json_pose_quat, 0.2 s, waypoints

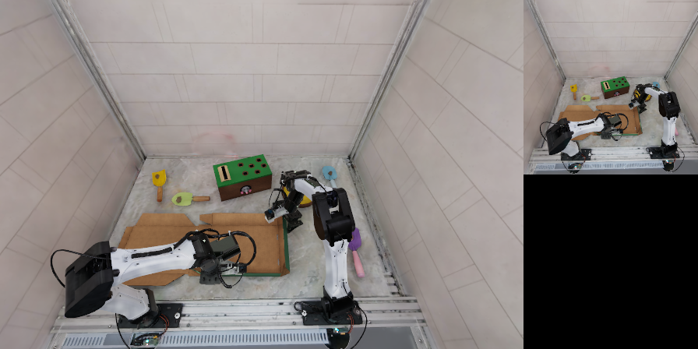R 333 -164 26, -27 28 -92, -88 -46 12, 93. L 123 97 49, 7 0 -100, 100 -2 7, 2. Camera -122 -58 893, 64 -2 -77, -2 -100 1
{"right": {"position": [0.333, -0.164, 0.026], "rotation": [0.050, -0.832, 0.518, 0.194], "gripper": 0.093}, "left": {"position": [0.123, 0.097, 0.049], "rotation": [0.021, 0.715, 0.699, 0.025], "gripper": 0.002}}

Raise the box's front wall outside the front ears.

{"right": {"position": [0.300, -0.149, 0.057], "rotation": [-0.009, -0.812, 0.532, 0.241]}, "left": {"position": [0.123, 0.097, 0.040], "rotation": [0.015, 0.709, 0.705, 0.019], "gripper": 0.000}}
